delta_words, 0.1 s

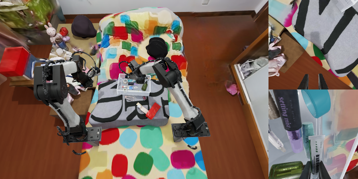R 49 947 609, 8 94 33, 8 -33 94, 14. L -300 822 488, 15 98 12, 67 -1 -74, 16. Camera 996, 0 88 48, 100 0 0

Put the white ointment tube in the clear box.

R left 1 down 2 near 3 tipaway 0 close 2 L right 0 tipaway 0
